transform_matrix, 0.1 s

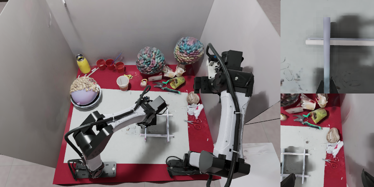R 281 -279 307, 48 -1 -88, -2 -100 0, 92. L 228 -26 48, 19 -2 -98, -6 -100 1, 7. Camera -96 5 931, 49 -1 -87, -3 -100 -1
right matrix: 0.877 -0.024 0.480 0.281 -0.019 -1.000 -0.014 -0.279 0.480 0.003 -0.877 0.307; gripper: 0.092
left matrix: 0.979 -0.057 0.194 0.228 -0.055 -0.998 -0.017 -0.026 0.195 0.006 -0.981 0.048; gripper: 0.007

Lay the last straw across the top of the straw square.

right matrix: 0.877 -0.022 0.481 0.281 -0.018 -1.000 -0.014 -0.279 0.481 0.003 -0.877 0.307
left matrix: 0.978 -0.068 0.197 0.226 -0.067 -0.998 -0.011 -0.027 0.197 -0.003 -0.980 0.045; gripper: 0.002
